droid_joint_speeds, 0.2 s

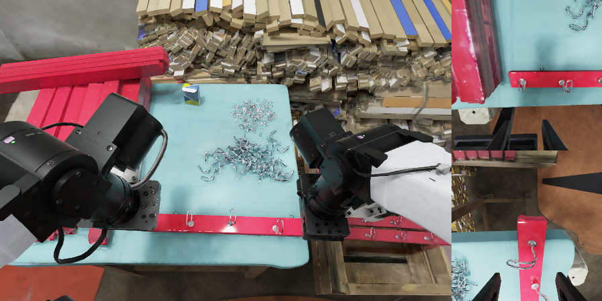R joints 22 80 46 -56 0 114, 191 -150 62, -2 0 -100, -100 3 2, 59. L joints -28 65 52 -68 -4 -26, 181 149 136, 16 0 -99, -3 -100 -1, 34. Camera 56 5 569, 48 1 -88, 1 -100 0

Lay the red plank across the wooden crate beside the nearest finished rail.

[-0.02, 0.01, 0.01, -0.01, 0.00, -0.02, 0.37, 0.00, 0.00, 0.00, 0.00, 0.00, 0.00, 0.64]
